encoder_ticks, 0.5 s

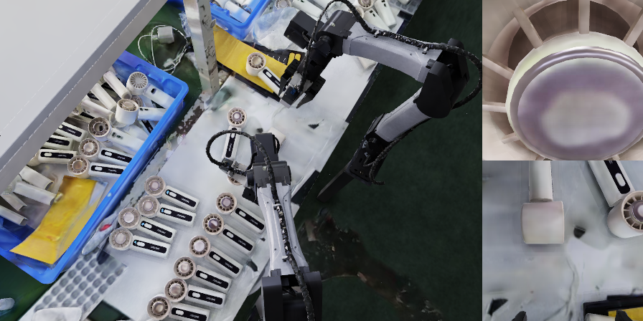R joints -4 84 69 -67 -28 -92, 280 -231 152, 15 46 -88, 99 -4 15, 57. L joints -52 102 79 -60 -3 -56, 226 17 97, 12 -8 -99, 8 -99 9, 39. Camera 151 219 1015, 16 -25 -95, -84 -54 0
2003,3006,2832,1285,1729,1005,57,1460,3205,2946,1370,2014,1406,39

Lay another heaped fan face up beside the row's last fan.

2000,3013,2825,1247,1755,984,57,1454,3225,2961,1332,1982,1453,12
